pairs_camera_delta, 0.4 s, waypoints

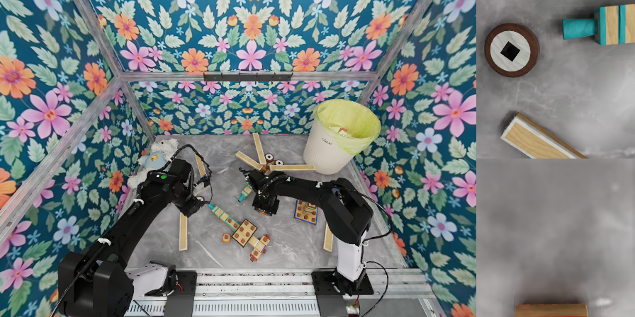R 114 240 805, -2 65 76, 93 29 -22, 30. L -182 181 704, 11 46 88, 71 58 -39, 58. Camera 799, 0 -62 -78

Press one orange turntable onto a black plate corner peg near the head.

R: position x=-15 y=-5 z=-72 rotation rx=+0.0 ry=+10.3 rz=+9.5 grip=-30 | L: position x=-10 y=-13 z=+9 rotation rx=+1.3 ry=+1.5 rz=+0.7 grip=+1
